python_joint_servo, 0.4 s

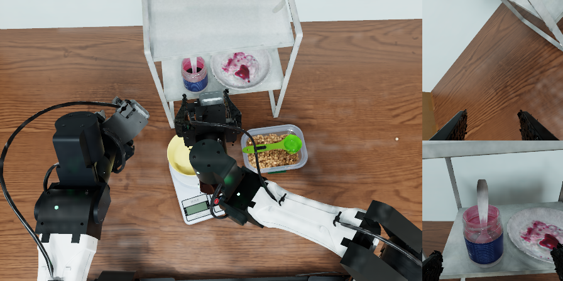R joints 58 100 58 35 50 6, 373 69 266, 99 10 -9, 9 -100 -1, 74. L joints -3 57 55 -34 -5 49, 319 253 281, 81 8 -58, -41 -64 -65, 35. Camera 33 40 911, 36 3 -93, -1 -100 -3
right.servo_j([1.004, 1.748, 1.009, 0.612, 0.869, 0.106])
right.gripper.move(0.074)
left.servo_j([-0.047, 0.997, 0.961, -0.587, -0.096, 0.859])
left.gripper.move(0.035)

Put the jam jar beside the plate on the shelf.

finish()
